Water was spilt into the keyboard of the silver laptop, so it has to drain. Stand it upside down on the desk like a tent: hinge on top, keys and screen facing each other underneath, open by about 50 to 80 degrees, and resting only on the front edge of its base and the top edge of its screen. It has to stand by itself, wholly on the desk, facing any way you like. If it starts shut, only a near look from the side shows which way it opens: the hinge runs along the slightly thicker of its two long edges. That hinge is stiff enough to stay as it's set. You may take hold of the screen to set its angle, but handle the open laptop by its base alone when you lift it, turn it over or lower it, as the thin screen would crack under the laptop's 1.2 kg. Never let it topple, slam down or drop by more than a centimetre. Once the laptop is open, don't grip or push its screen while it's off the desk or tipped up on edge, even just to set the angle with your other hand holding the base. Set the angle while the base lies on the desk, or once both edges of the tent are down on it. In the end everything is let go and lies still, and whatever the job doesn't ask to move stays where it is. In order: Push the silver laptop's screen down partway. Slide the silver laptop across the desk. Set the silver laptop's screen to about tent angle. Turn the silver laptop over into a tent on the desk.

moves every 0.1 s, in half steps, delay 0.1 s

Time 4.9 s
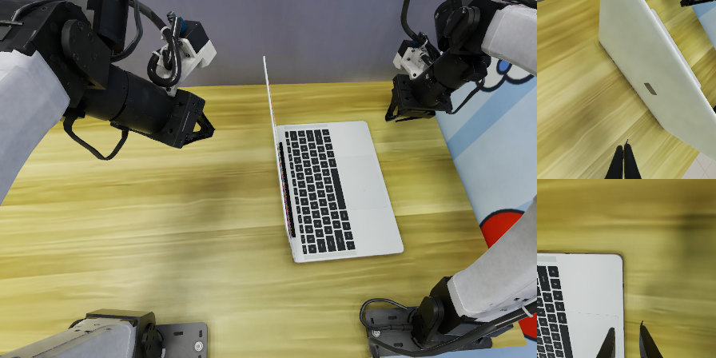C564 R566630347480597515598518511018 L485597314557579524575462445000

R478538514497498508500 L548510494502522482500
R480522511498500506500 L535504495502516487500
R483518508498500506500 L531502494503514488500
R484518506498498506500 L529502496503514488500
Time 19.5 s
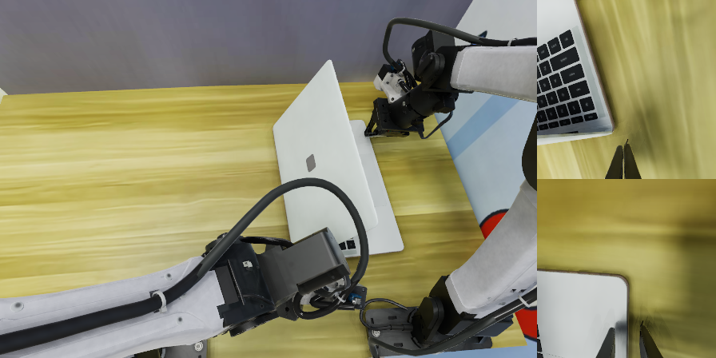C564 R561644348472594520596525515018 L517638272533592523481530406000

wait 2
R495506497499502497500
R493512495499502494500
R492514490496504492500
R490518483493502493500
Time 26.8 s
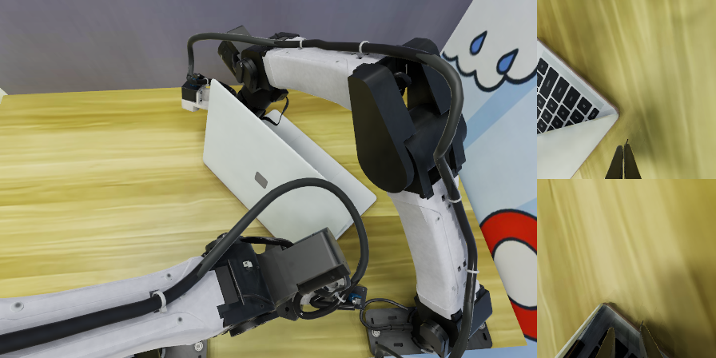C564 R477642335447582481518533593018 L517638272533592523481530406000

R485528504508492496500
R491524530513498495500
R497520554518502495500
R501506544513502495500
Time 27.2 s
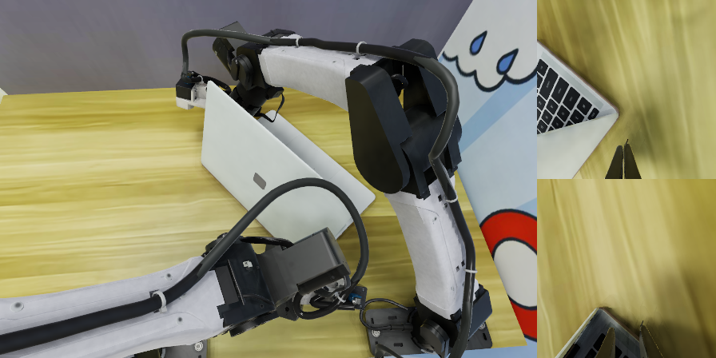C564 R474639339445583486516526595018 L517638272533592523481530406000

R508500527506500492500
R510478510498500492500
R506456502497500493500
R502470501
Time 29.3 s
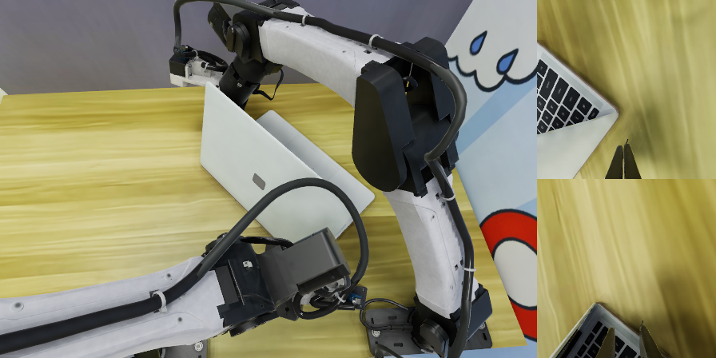C564 R475631342448584488518524595018 L517638272533592523481530406000

R526504518501504498500
R551506535501508498500
R553506536499508497500
R570510536499520497500
R577516526497528498500
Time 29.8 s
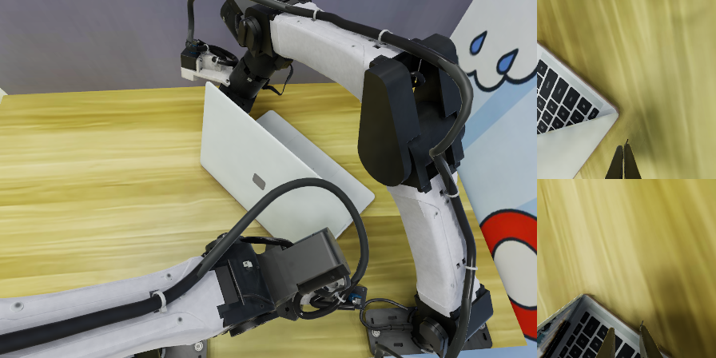C564 R481632348447584492522523595018 L517638272533592523481530406000

R567510512495526497500
R571482520500532500500
R573464531508538506500
R566462524507534505500
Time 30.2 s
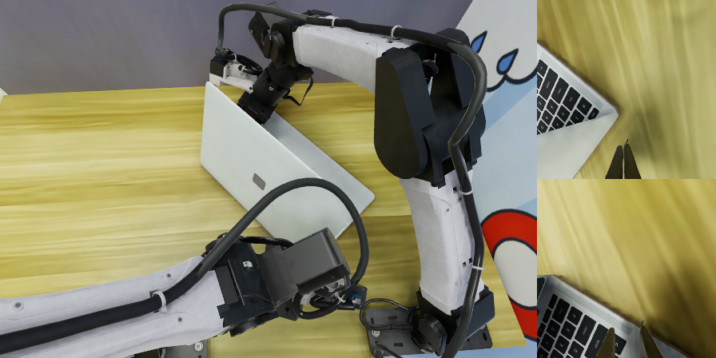C564 R492639351447584496535526590018 L517638272533592523481530406000

R575472522505538503500
R576482520506538502500
R567484515504534501500
R565484515504534501500
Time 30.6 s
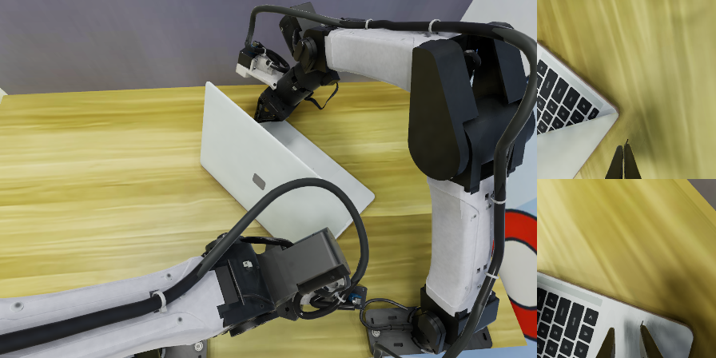C564 R503639355445583508550526583018 L517638272533592523481530406000

R556484514505532503500
R554484510505530503500
R549484510503526502500
R535478505504520501500
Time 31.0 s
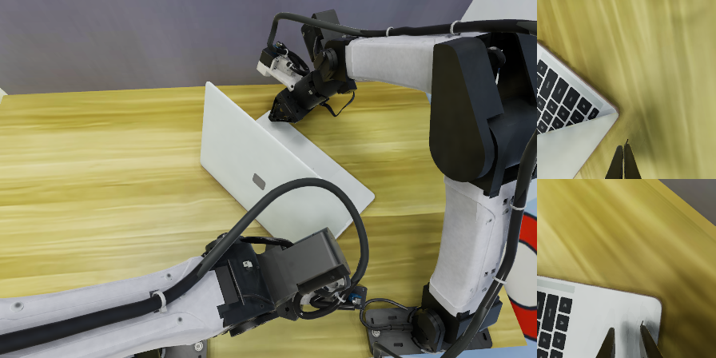C564 R510641356444582514559527576018 L517638272533592523481530406000

R529478503504516501500
R527480504504516501500
R530482506504516501500
R531482504504516501500
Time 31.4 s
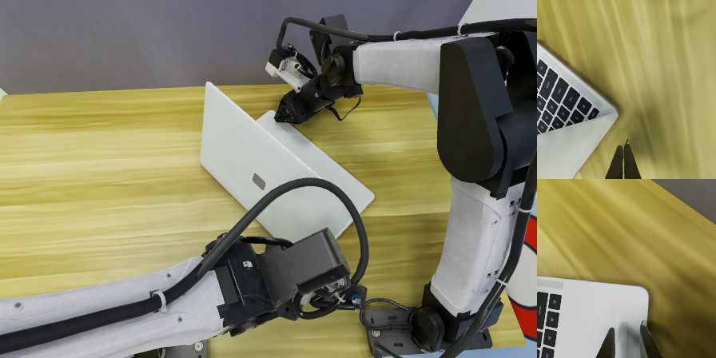C564 R512643357444581517562528573018 L517638272533592523481530406000

R529482503504516501500
R528480505506516502500
R525478505504514501500
R520476502504512501500
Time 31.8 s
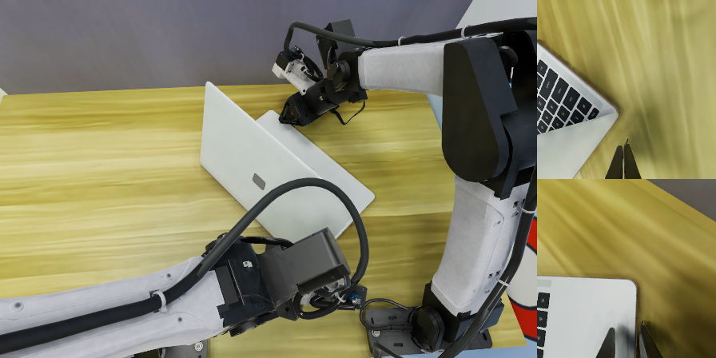C564 R514644357444581519565528570018 L517638272533592523481530406000

R516474501506510499500
R513474502506508499500
R513472502506508499500
R513472502506506499500
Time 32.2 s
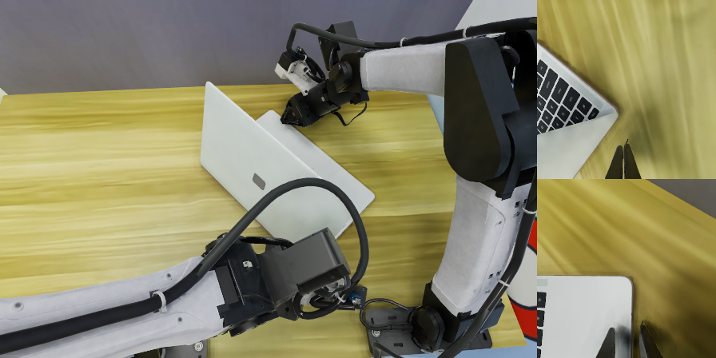C564 R515644357444581520566529569018 L517638272533592523481530406000

R511476505506506499500
R508488503
R506500499
R502506497
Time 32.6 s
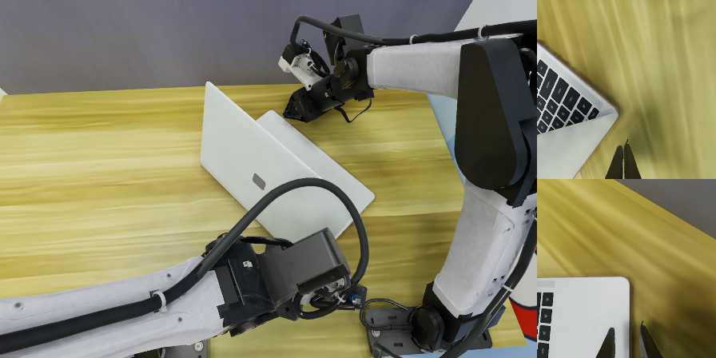C564 R516640358445580523568527569018 L517638272533592523481530406000

hold
hold
hold
R497508498
R493514493
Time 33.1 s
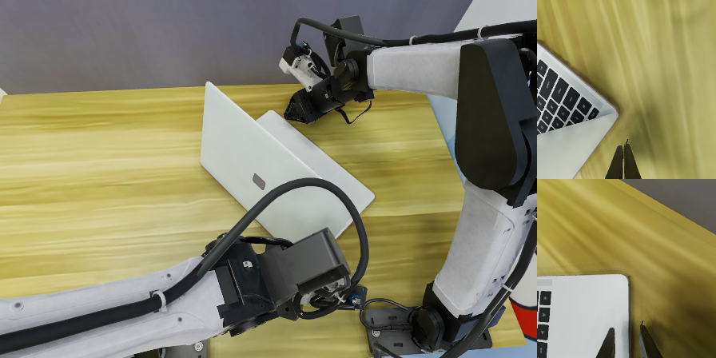C564 R516641358445580524568526568018 L517638272533592523481530406000

R494520491
R494520491
R493518493
R493520493
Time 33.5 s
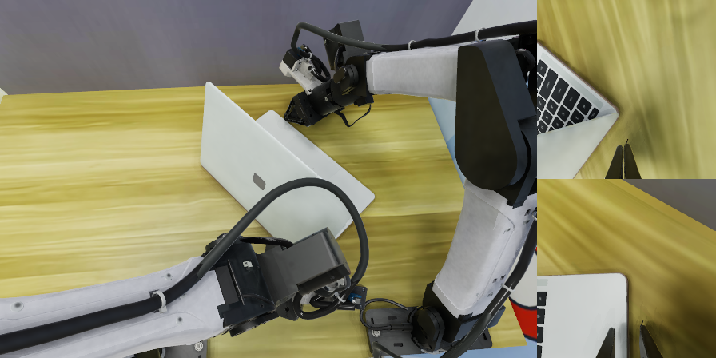C564 R516642358445580525569526568018 L517638272533592523481530406000

R492524490
R492526487
R492528483492500497500
R490528479491500496500
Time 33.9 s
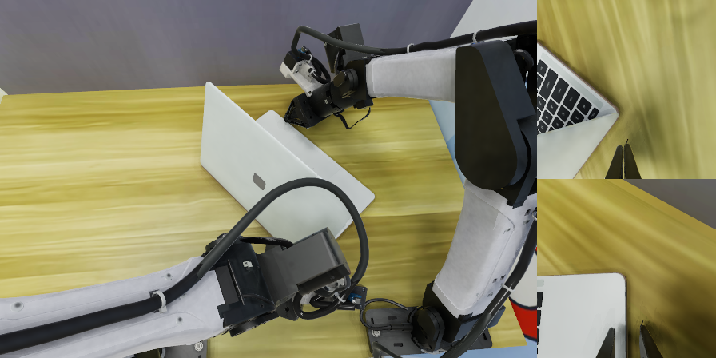C564 R517643357445580525569526568018 L517638272533592523481530406000

R487524477489498498500
R482524473489494498500
R480522472490492500500
R479522471489492502500
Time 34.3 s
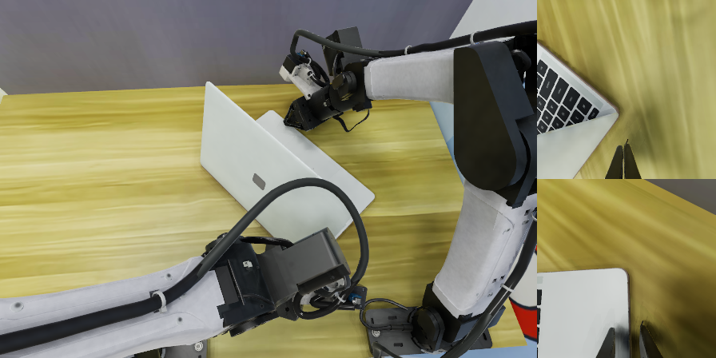C564 R516644356446581524569527567018 L517638272533592523481530406000

R477522470489492502500
R474520467488490504500
R473518465487490505500
R473518465487490505500
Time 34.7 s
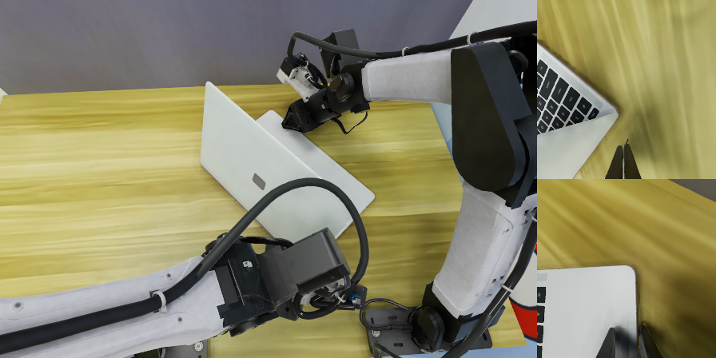C564 R515645355446581523569527567018 L517638272533592523481530406000

R471518461485488507500
R466518457484488509500
R464518453483486510500
R459518450480484511500
R457518446480484511500
R452516446481482514500
R449516440480482515500
R445516438479480517500
R443516434479478517500
R438514431478478519500
R435514431476476517500
R434516430476474517500
R431516428476474517500
R426516427476472517500
R423518428476470517500
R422518427474470516500
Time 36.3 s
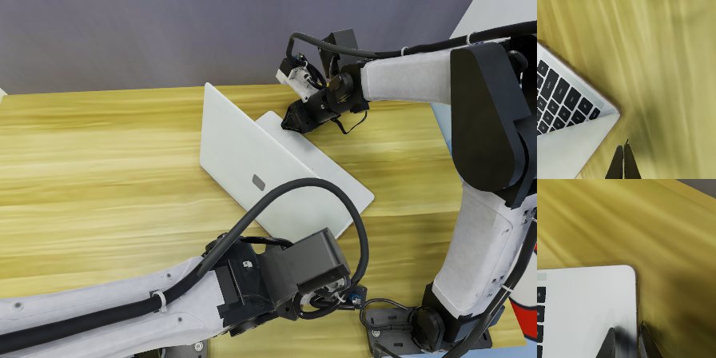C564 R514645353446582521568528568018 L517638272533592523481530406000

R422518430474470516500
R423520432476470517500
R423522432476468517500
R418522432476468517500
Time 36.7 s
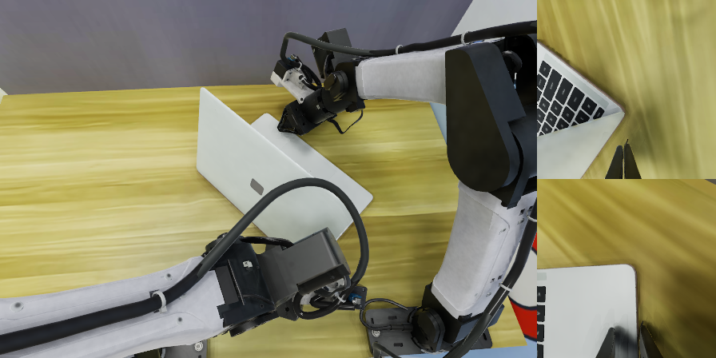C564 R513645352446583518567528569018 L517638272533592523481530406000

R413522428476466517500
R408524425476464517500
R404524424478462519500
R406524425476464517500
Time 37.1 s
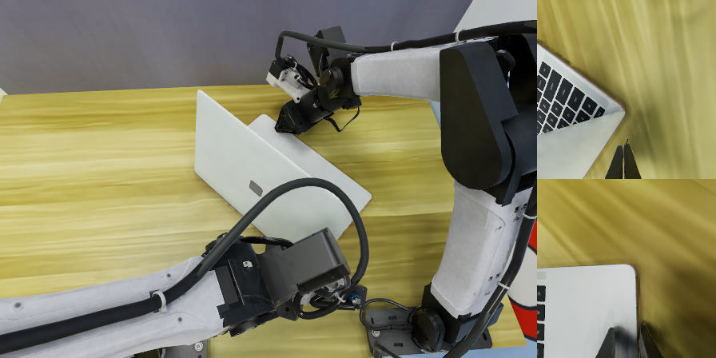C564 R510645352447583515564528571018 L517638272533592523481530406000

R407524424476464517500
R405524423476462517500
R403524422476462517500
R402524420475462519500
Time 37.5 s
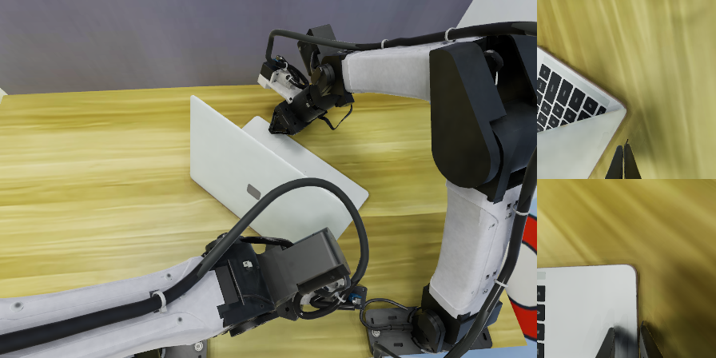C564 R507645351447584511560529575018 L517638272533592523481530406000

R403524419476462517500
R403524419476462517500
R401524415476460517500
R401524415476460517500
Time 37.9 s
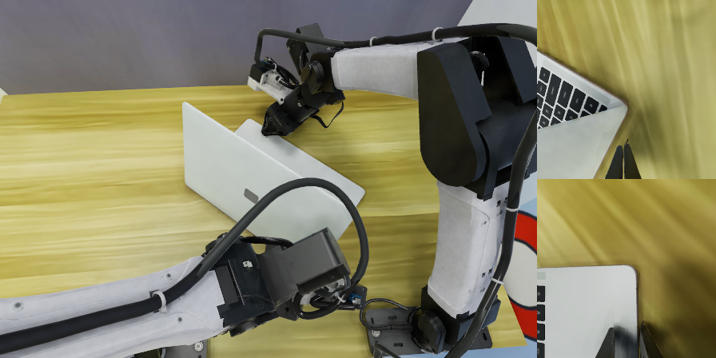C564 R502645349447585506555529578018 L517638272533592523481530406000

R402524413476460517500
R403524412476460517500
R401524410475460519500
R403526409474460516500
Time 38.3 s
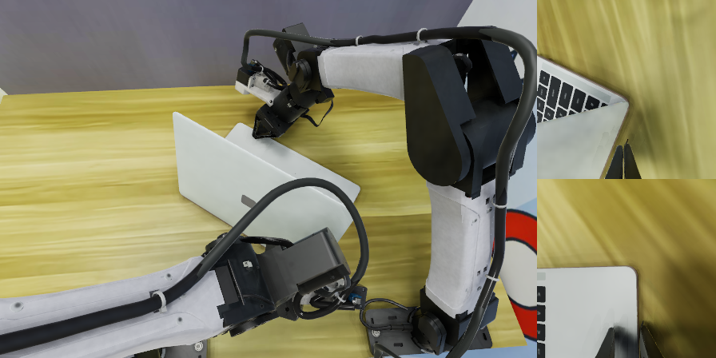C564 R497645347447585501548529582018 L517638272533592523481530406000

R405524408474460516500
R406526407474460516500
R408526405474460516500
R409526403474462516500
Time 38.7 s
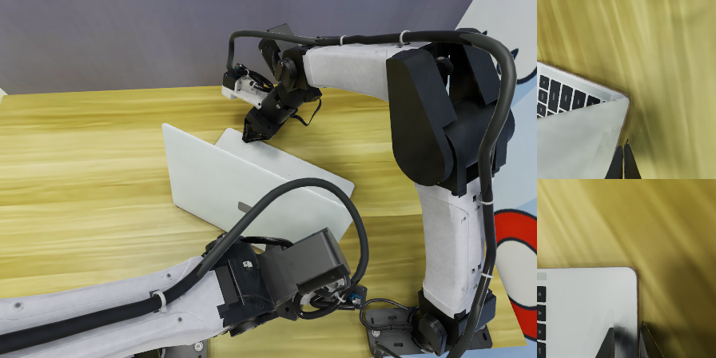C564 R492645344448585495541530586018 L517638272533592523481530406000

R410526402474462516500
R409524399473462515500
R410524397474460514500
R413526397474462514500
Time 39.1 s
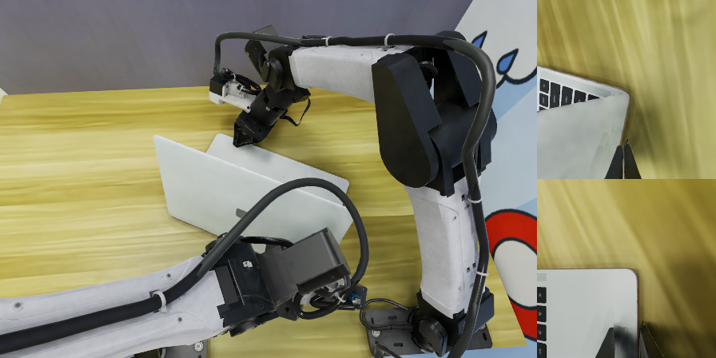C564 R487645341448585490533531589019 L517638272533592523481530406000

R420526401474464514500
R428524404474466514500
R431524406474468514500
R432524408475468512500
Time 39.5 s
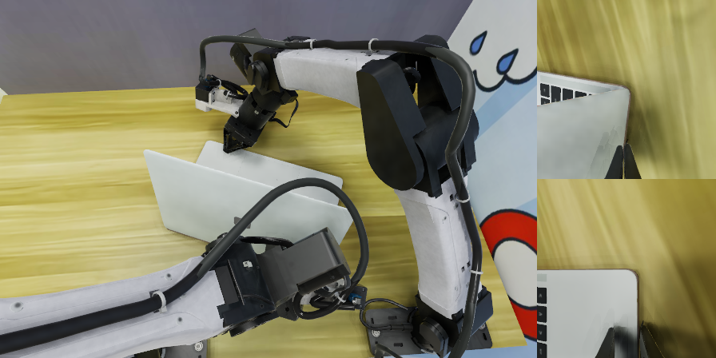C564 R483645338450585485526531591018 L517638272533592523481530406000

R441518440485476511500
R452512474495484514500
R456512479494486513500
R459506496501488513500
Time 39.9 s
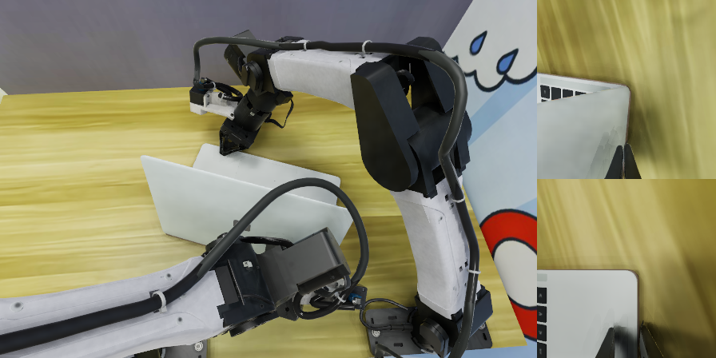C564 R481645337450585484524531592018 L517638272533592523481530406000

R459500513505490513500
R460496526510492514500
R470498526509492511500
R481488516503494507500
R485470511499494504500
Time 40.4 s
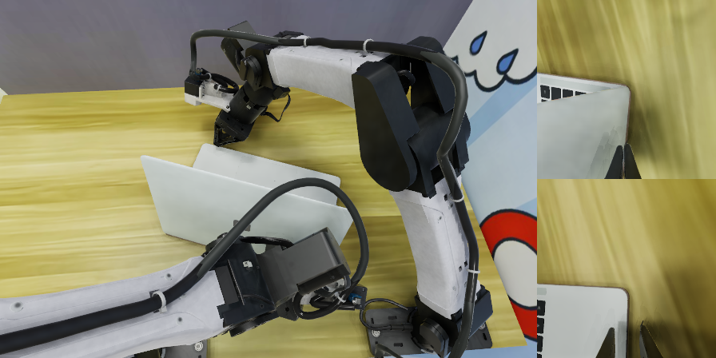C564 R478641341446583489521526594018 L517638272533592523481530406000

R484478506498492503500
R485494504499494504500
R487508501498494503500
R489514498496494502500
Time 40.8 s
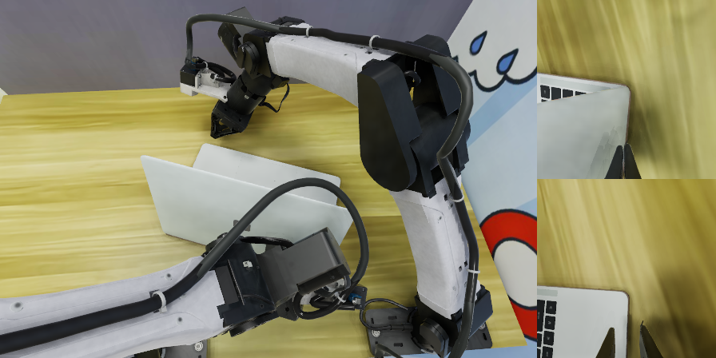C564 R477637342446583489521526594018 L517638272533592523481530406000

R489514498496494502500
R489514498496494502500
R491514496496496502500
R493514495
